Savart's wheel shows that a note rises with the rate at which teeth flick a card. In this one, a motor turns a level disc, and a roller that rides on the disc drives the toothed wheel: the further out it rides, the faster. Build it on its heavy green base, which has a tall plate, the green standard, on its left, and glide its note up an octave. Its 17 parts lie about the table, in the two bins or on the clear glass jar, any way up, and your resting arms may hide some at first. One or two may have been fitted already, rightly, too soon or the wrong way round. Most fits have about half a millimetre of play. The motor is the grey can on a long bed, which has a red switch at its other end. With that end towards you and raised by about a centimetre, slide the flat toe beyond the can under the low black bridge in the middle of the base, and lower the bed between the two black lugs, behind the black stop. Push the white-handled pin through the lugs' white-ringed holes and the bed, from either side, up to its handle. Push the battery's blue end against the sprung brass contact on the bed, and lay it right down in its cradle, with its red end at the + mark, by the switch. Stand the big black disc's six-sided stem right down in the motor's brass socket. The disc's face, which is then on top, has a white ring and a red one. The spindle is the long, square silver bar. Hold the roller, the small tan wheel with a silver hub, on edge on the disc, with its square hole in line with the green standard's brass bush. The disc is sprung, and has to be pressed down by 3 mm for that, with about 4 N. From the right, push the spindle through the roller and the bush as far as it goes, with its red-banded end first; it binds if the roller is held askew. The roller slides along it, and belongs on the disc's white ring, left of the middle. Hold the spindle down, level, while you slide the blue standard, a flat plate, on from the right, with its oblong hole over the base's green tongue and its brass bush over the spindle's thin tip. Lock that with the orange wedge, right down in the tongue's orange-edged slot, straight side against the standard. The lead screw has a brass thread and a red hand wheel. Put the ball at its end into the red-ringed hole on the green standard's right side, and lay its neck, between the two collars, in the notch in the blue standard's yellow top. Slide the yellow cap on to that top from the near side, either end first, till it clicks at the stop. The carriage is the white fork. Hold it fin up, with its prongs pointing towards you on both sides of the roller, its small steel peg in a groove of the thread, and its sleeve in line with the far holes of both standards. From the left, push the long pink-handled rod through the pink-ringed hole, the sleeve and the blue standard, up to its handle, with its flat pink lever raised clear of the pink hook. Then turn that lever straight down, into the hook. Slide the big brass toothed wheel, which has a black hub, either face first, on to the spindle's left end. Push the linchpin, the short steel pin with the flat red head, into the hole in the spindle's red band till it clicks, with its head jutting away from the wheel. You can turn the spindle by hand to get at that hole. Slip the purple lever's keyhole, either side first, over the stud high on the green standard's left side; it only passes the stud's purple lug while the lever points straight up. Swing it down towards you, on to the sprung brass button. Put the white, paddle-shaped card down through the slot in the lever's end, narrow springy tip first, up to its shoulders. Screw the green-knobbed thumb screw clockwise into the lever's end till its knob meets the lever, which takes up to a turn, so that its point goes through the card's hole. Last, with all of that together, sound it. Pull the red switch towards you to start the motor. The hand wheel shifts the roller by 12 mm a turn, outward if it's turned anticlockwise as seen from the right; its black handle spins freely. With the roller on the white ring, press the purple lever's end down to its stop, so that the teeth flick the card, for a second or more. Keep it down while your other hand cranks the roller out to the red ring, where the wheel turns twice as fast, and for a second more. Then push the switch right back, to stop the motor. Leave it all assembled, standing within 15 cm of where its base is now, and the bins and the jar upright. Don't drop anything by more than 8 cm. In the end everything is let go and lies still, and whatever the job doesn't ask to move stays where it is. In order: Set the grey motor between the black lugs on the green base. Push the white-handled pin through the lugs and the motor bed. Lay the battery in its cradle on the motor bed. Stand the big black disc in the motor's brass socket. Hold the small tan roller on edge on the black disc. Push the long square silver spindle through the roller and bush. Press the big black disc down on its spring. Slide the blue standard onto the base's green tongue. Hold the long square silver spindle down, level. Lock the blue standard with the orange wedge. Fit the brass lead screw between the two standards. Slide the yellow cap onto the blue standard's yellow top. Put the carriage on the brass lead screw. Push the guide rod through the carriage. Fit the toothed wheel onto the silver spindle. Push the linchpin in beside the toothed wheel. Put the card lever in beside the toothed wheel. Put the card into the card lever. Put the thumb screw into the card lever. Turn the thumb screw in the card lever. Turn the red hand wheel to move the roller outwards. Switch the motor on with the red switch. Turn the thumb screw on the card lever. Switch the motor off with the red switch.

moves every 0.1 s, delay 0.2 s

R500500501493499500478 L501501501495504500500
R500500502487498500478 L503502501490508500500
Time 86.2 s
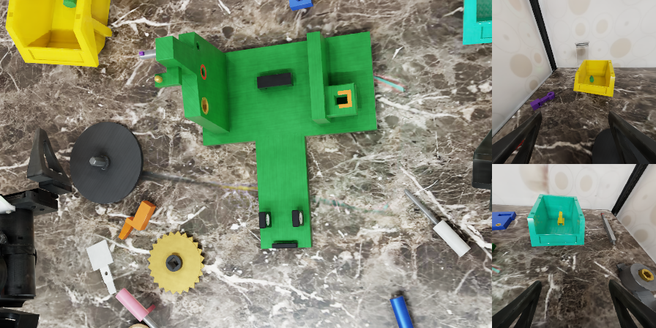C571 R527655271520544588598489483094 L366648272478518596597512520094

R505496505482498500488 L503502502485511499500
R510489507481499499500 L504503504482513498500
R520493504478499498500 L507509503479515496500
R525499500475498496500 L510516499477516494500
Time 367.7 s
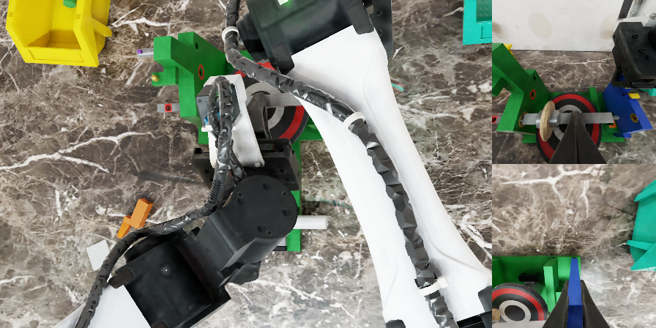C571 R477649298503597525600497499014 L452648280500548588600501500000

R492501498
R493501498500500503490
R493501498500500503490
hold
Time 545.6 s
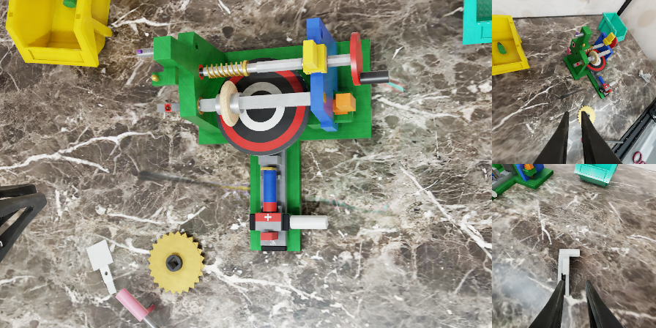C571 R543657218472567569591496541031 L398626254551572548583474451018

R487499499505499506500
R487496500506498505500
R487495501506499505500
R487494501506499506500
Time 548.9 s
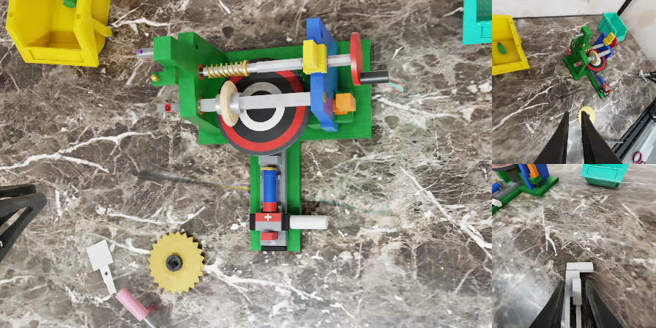C571 R536663224465562570591504542031 L398626254551572548583474451018

R501502503
R501501502
R501502501
hold
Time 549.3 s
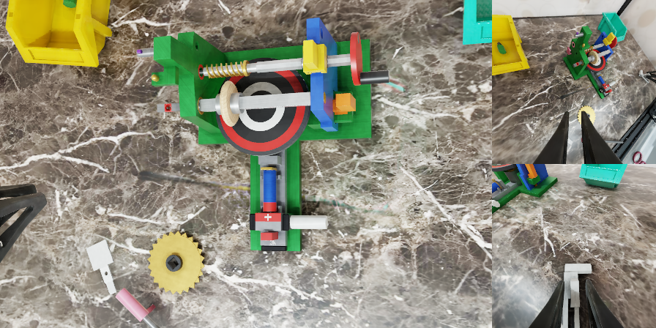C571 R537663224466562571591503542031 L398626254551572548583474451018

hold
R500501499500500499469
R500501499500500499469
R500501499500500499487
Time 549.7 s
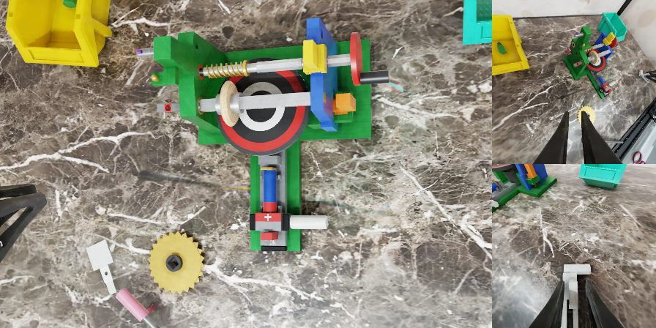C571 R537663225466562571591503541022 L398626254551572548583474451018

R500500499500500500491
R500500499500500500491
R500500499500500500491
hold
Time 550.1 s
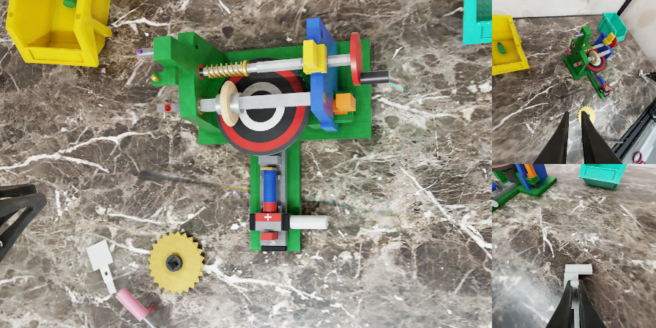C571 R537663225466562571591503541010 L398626254551572548583474451018

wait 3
R499492499
R499483499
R500474500
R503468502
R504473506494498497491
R503482507487496496491
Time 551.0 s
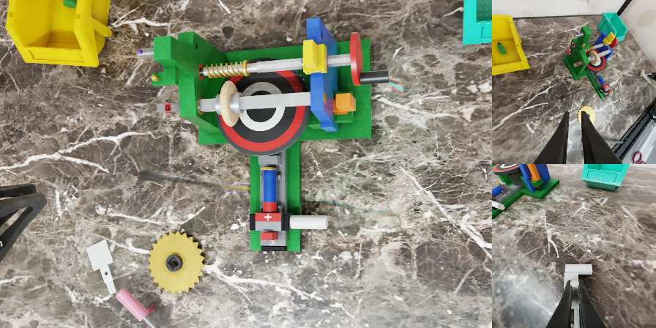C571 R536659224465562570591503542010 L398626254551572548583474451018

R500484513483492494491
R498484517482491493491
R492478526483490492491
R487473534484490491491
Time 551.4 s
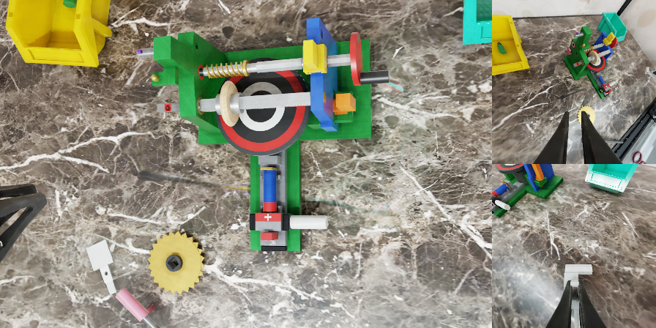C571 R536653227463571561587503549010 L398626254551572548583474451018

R484472536488494491491
R484475534490499492491
R486479529492502493491
R484479530494505494491
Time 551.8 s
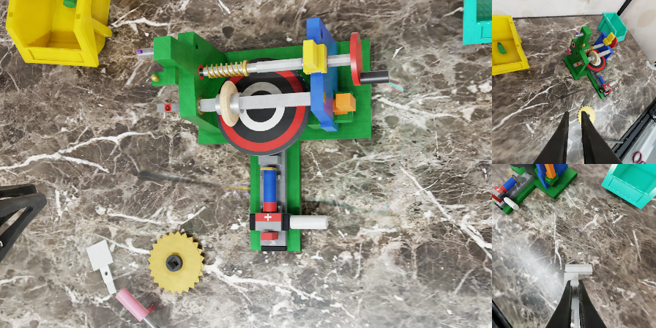C571 R529644239462582543578503563010 L398626254551572548583474451018

R482478533496506494491
R481478533498507494491
R480477534499508495491
R478477535500510495491
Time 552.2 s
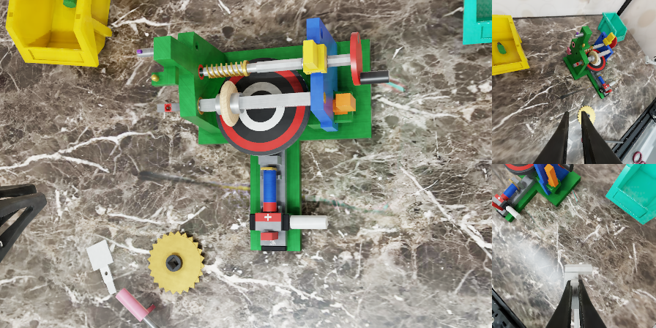C571 R521639247467587536577502564010 L398626254551572548583474451018

R478477534501510496491
R475477534503512497491
R474477534504513497491
R474478534504513498491
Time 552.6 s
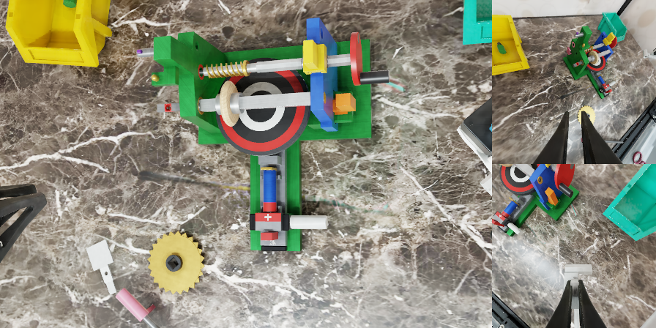C571 R513634255473589536579500561010 L398626254551572548583474451018

R472476536506514499491
R471476536507515499491
R471477534507515500491
R468476534509515501491
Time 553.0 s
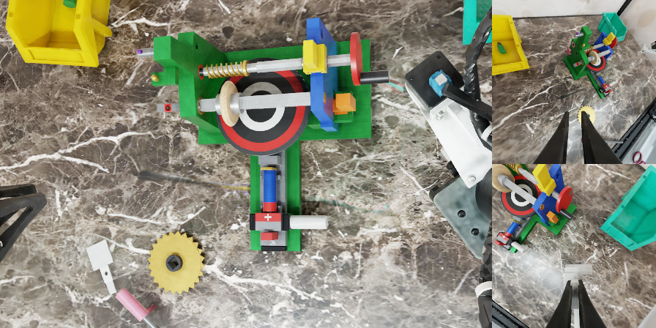C571 R503630262479590538584496554010 L398626254551572548583474451018

R467477534509516502491
R467477534510516503491
R464477535511516504491
R462477535512517505491
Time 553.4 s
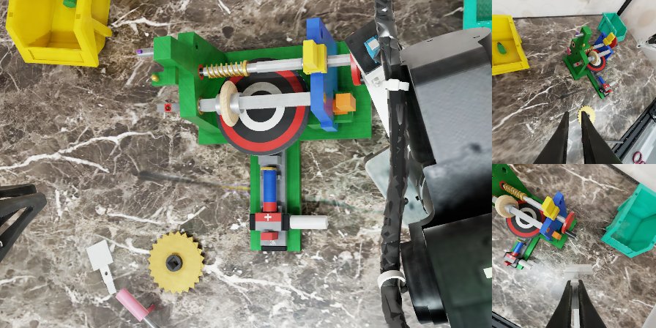C571 R494626267484589542588494547010 L398626254551572548583474451018

R462478534512517505491
R460479533513517506491
R459480533514518507491
R461481532514518507491
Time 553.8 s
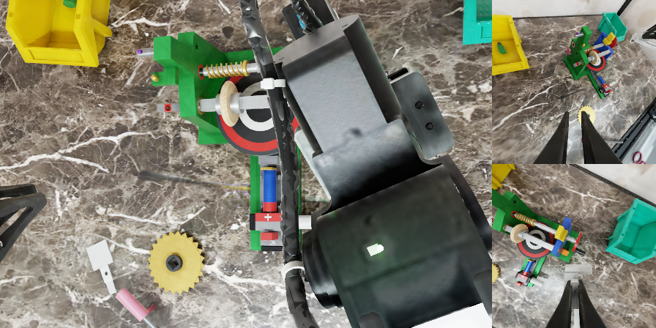C571 R480624273488587548593493536010 L398626254551572548583474451018

R458483532514518507491
R457485532514518508491
R458486531514517508491
R458491529514517508491
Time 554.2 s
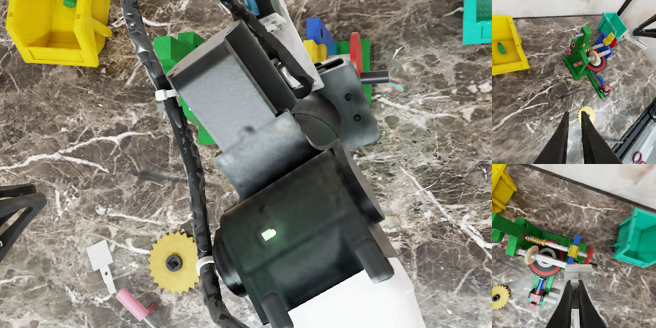C571 R468623279493583555597492524010 L398626254551572548583474451018

R458494529515518508491
R459495527515517508491
R462498526514515508491
R468499524513514507491
